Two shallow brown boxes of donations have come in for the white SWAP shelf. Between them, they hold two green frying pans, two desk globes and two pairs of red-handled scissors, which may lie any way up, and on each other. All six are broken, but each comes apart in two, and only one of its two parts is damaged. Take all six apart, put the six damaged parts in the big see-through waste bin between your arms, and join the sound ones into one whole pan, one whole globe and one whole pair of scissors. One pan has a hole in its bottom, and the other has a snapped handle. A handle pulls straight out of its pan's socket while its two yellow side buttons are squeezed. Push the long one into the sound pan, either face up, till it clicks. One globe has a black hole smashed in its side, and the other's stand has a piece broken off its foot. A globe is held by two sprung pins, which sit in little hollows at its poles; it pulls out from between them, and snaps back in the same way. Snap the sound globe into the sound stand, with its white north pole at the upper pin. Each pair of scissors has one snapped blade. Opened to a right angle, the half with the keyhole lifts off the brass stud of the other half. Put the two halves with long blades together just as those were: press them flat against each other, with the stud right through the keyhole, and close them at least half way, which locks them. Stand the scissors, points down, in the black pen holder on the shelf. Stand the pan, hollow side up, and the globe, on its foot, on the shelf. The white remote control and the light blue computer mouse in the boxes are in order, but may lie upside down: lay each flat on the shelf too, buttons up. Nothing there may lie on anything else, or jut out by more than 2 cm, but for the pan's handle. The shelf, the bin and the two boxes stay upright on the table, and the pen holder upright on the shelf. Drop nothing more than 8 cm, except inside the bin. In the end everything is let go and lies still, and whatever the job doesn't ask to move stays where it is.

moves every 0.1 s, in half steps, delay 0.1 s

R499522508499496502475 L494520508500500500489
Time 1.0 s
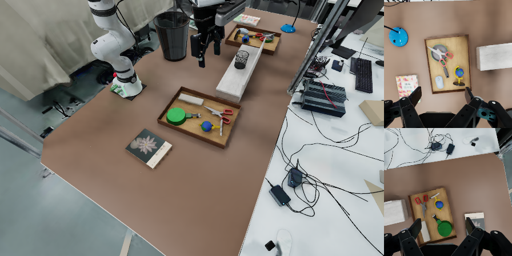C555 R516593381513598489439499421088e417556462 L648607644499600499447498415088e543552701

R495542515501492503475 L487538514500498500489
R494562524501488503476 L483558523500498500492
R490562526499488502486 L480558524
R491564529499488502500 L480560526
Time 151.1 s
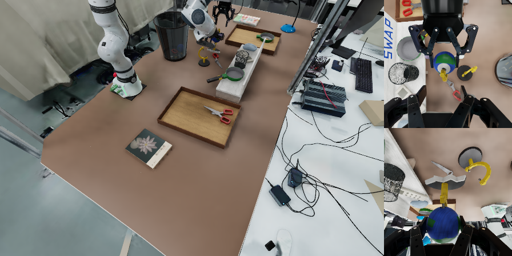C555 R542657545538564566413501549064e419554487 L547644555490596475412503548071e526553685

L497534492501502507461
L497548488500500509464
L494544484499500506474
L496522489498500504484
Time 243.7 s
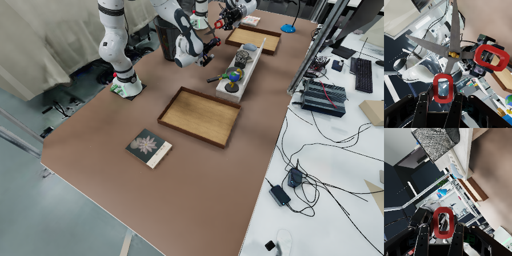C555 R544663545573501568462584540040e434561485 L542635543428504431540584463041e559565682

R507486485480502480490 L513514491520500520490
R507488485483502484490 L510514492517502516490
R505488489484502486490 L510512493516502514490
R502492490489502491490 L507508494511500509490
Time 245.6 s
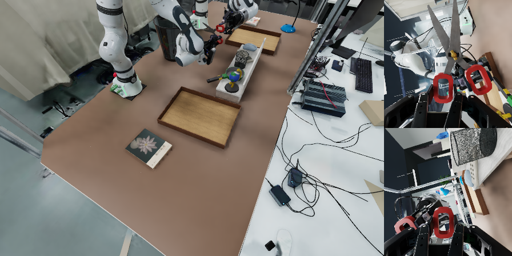C555 R546658542574499567484597519040e431559485 L544640540427503432519597485041e564569679

L502502501500500500509
hold
R499498506 L497498497
R500498504 L499498497
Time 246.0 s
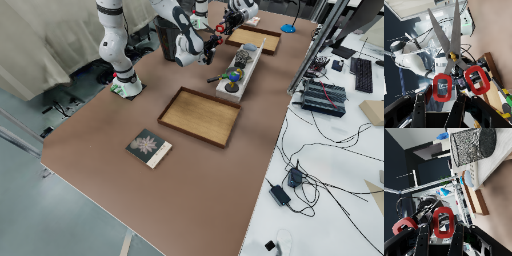C555 R546658541574499567484597519040e431559485 L545640541427504432519597485050e564569679

hold
hold
hold
hold
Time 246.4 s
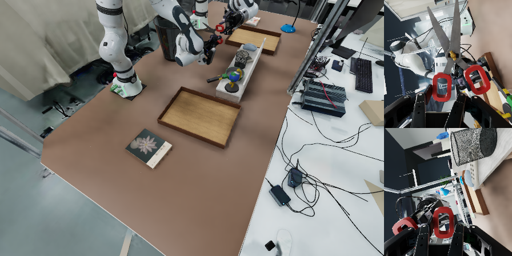C555 R546658542574499567484597519040e431559485 L545640540427503432519597485050e564569679

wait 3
L515500516
L530498531
R494496484493500497490 L544496553
R487492470487500494490 L543492561
R508482468477500487490 L535492564
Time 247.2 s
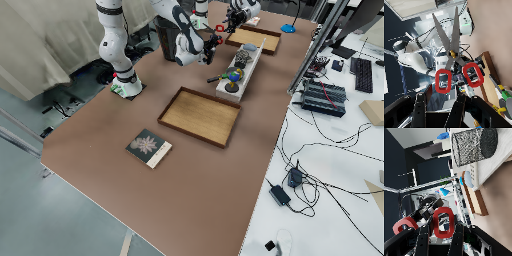C555 R546658540574500567486598516040e431559485 L552640547427503431519597484050e564567683

R531476481469498482490 L530490564
R551476494467496481490 L529490566
R553478493467496481490 L531490567
R551480490467496481490 L529492566
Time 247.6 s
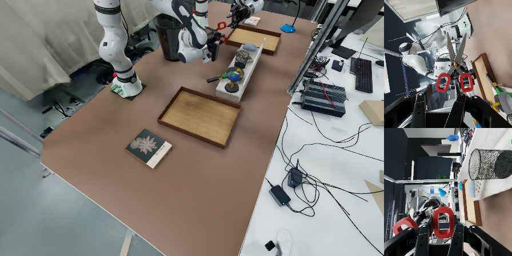C555 R552653536574505567499600494040e428557484 L559638559427503431519597484050e561563689

R551480490467496481490 L529490566
R552476493467496481490 L529490566
R552478493467496481490 L529490566
R552480493466494483490 L529490568
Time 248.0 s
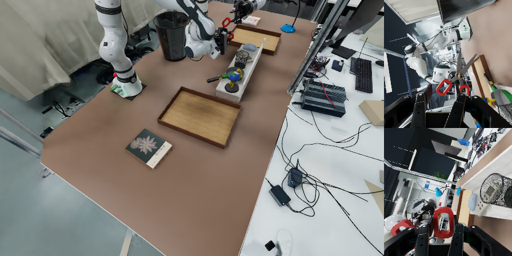C555 R563647534573510567514595470040e430558485 L566636571427503431519597484050e559560694

R552480493466494483490 L529490566
R552478491467494481490 L529490566
R552480493469492482490 L529490566
R552482491469492482490 L528490565
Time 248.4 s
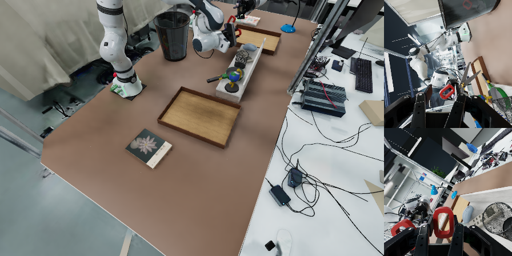C555 R573642532572516567528582450040e432560485 L572634584427503431519597484050e556558698

R553480489467492481490 L529490566
R552478493467492481490 L527492563
R552478493469490482490 L527492561
R552478491469490482490 L522492554
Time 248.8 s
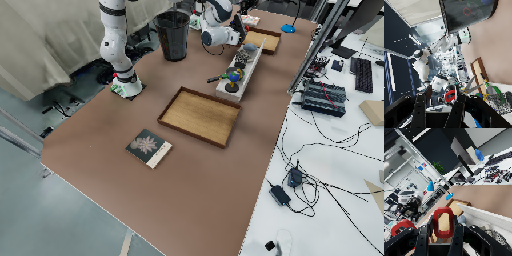C555 R583637531571522567542563435040e437563486 L579632596427503431519597484050e555557702

R552480491469490482490 L518492548
R552480491469490482490 L515494540
R552478493469488482490 L513494534
R550494492471488482490 L511496529
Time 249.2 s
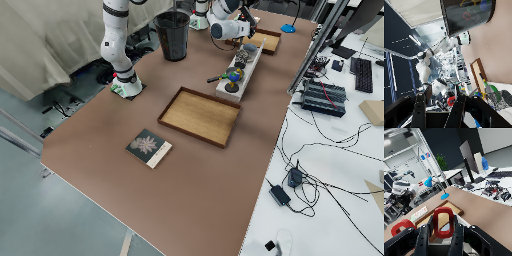C555 R594632529569527567555540427040e442566487 L583630605427503431519597484050e555556704

R545506492473490483490 L510496526
R526540496484494491490 L503498517
R509560500 L500498509
R500568500 L497500503
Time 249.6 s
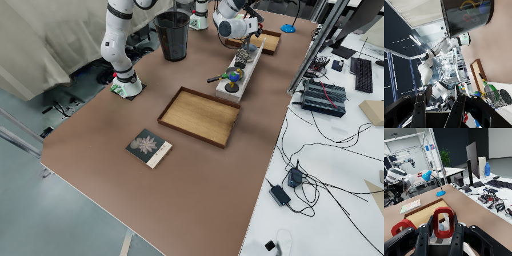C555 R601636527568531566562524425040e448571487 L585630608427503431519597484050e555556705

R501562498 L497500503
R500556500 L498500504
R500554500 L498500504
R499534502 L498500504
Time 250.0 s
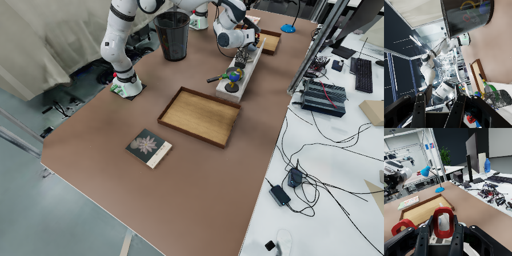C555 R601647527568531566562524425040e451575487 L585630608427503432519597484050e555556705

R502526501
R502524501
R502530501
R503526499
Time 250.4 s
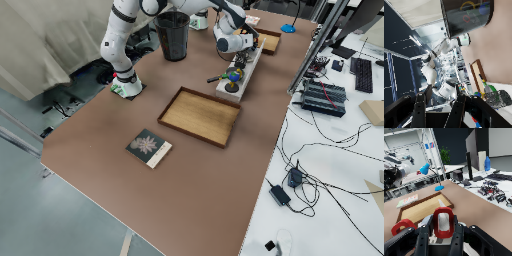C555 R601655527568531566562524425040e454578487 L585630609427503432519597484050e555556705

R503514499
R500516500
R499514502
R500514500
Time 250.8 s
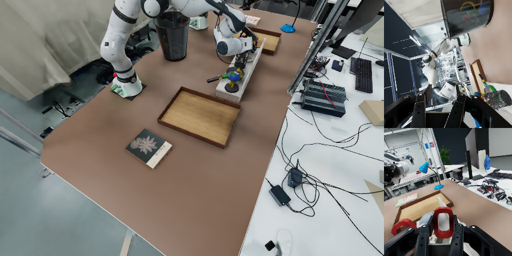C555 R601659527568531566562524425040e455579487 L585630609427503432519597484050e555556705

R502514501
R502516501
R502512501
hold
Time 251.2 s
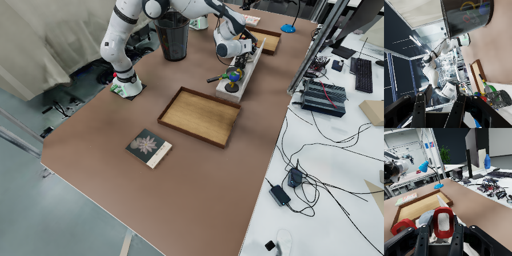C555 R601661527568531566562524425040e456580487 L585630609427503432519597484050e555556705

hold
hold
hold
hold
hold
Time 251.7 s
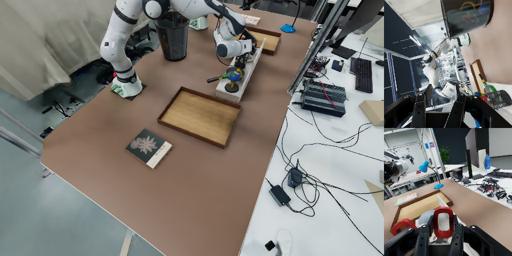C555 R601661527568531566562523425040e456581487 L585630609427503432519597484050e555556705

hold
hold
R500500500500500500516
R500500500500500500516
R500500500500500500516
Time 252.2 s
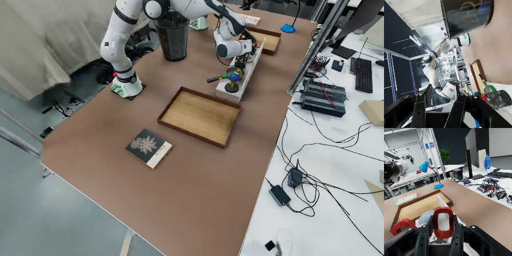C555 R601661527568531566562523425043e456581487 L585630609427503432519597484050e555556705

R500500500500500500510
hold
hold
hold
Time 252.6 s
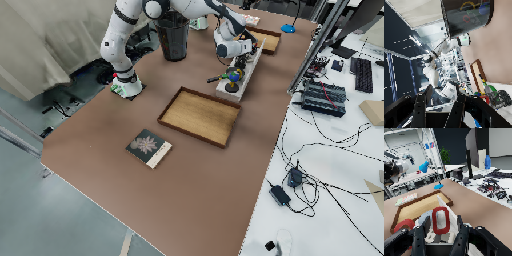C555 R601661527568531567562523425056e456581487 L585630609427503432519597484050e555556705

hold
hold
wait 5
R483494484
R468486470
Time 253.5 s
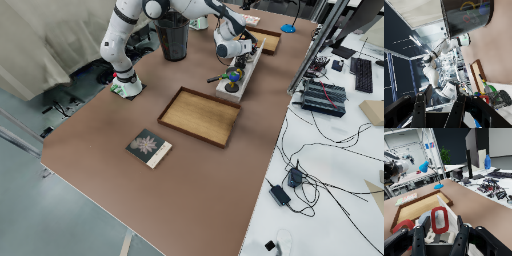C555 R601661527568531566562523425056e456580486 L585630609427503432519597484050e555556705

R450472460
R445464462
R442464474
R442462483
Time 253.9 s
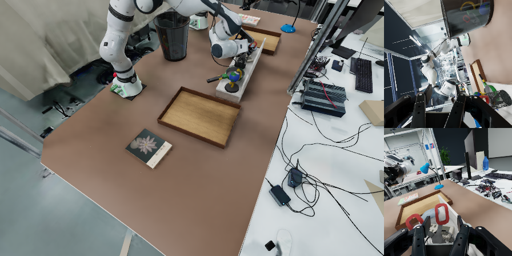C555 R592656520568530566562523425056e449572483 L585630609427503432519597484050e555556705

R450462493
R458464496
R467472500
R471476502
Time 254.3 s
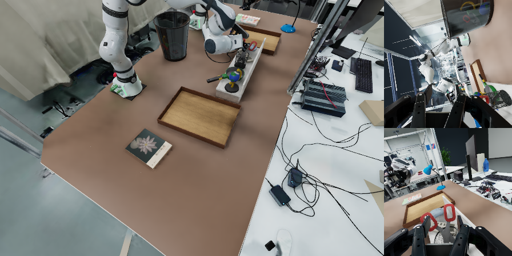C555 R583649518568530566562523425056e440565483 L585630609427503432519597484050e555556705

R475478502
R478480501
R487490501
R494498499
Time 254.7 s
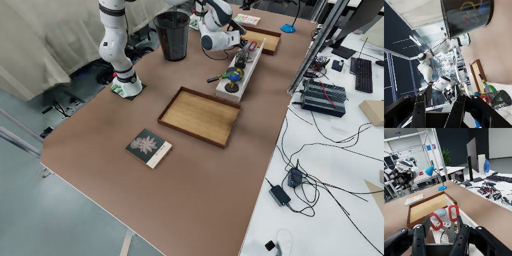C555 R579644518568530566562523425056e436562483 L585630609427503432519597484050e555556705

hold
hold
hold
hold
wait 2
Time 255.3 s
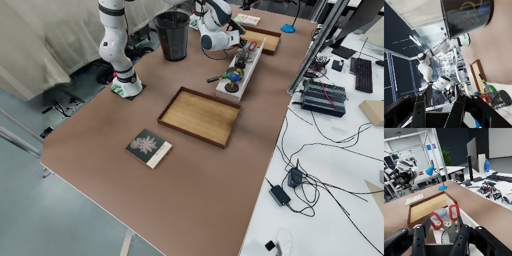C555 R578644518568531567562523425056e435561483 L585630609427503432519597484050e555556705

hold
hold
hold
hold
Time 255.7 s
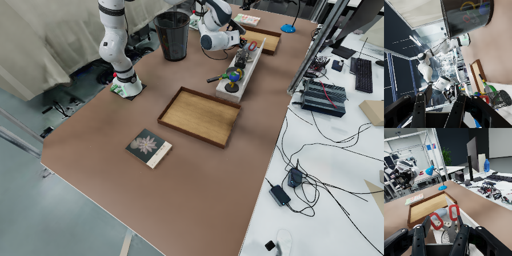C555 R578644518568531567562523425056e435561483 L585630609427503432519597484050e555556705

hold
hold
hold
hold
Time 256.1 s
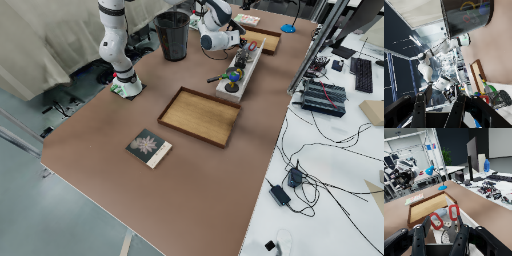C555 R578644518568531567562523425056e435561483 L585630609427503432519597484050e555556705

done
